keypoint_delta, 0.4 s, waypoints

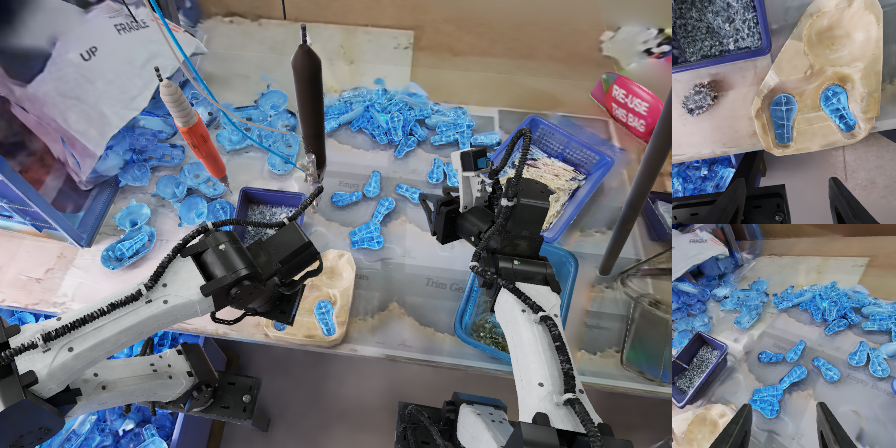R 161 627 406, -44 41 80, 90 19 39, 45. L -113 707 247, 6 98 20, 95 0 -30, 59. Camera 851, -1 87 49, 100 2 0

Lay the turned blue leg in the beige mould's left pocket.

R500500500496500498505501502 L499496499504500498495499502
